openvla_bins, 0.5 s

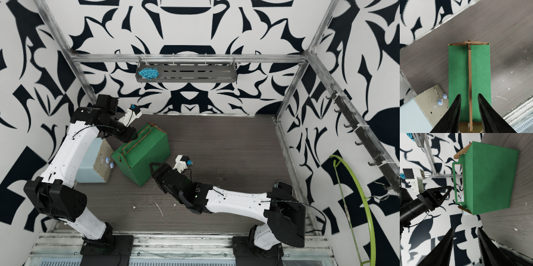R -175 139 728, -69 -34 64, 22 75 63, 40. L -289 9 810, 25 25 94, 83 44 -34, 33. Camera 914, 1 -62 -78

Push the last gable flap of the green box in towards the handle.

128 128 128 128 128 128 113 125 124 117 131 130 126 97
